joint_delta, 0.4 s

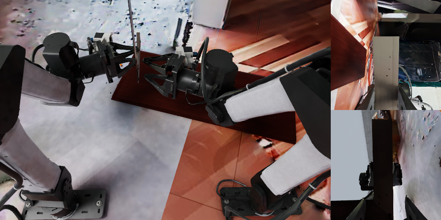R joints 29 91 28 61 -37 91, 298 34 188, 39 92 -2, -4 -1 -100, 54. L joints -4 97 34 62 66 -91, 348 73 189, 35 -94 0, 3 1 100, 33. Camera -106 2 617, 54 -2 -84, -2 -100 1

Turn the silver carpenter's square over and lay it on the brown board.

R516529535502532505499 L500500500500500500467
